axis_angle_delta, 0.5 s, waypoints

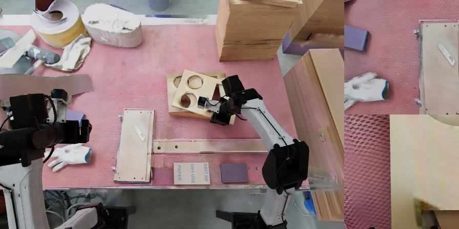R 423 -132 69, 9 31 -95, 96 -28 -1, 50. L 274 352 293, 45 -1 -89, 1 -100 2, 95. Camera 77 40 917, 38 1 -93, 4 -100 1

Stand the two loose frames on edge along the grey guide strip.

right position: -0.1 0.0 0.1; rotation: 0.65 0.75 -0.11 0.4; gripper: 4.0
